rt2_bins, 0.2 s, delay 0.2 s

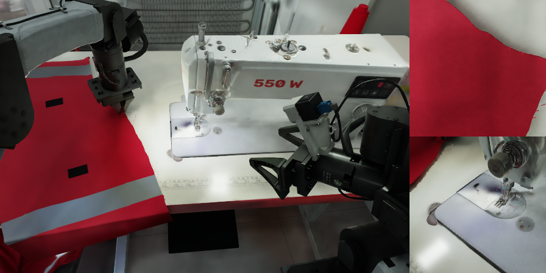R 201 -207 141, 72 58 -38, 62 -78 -1, 92. L 444 66 26, 6 0 -100, 37 -93 2, 9. Camera -81 -14 530, 63 -16 -76, -18 -98 6

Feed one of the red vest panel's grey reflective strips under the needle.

0 128 128 128 128 128 128 0 128 128 128 127 128 127 255
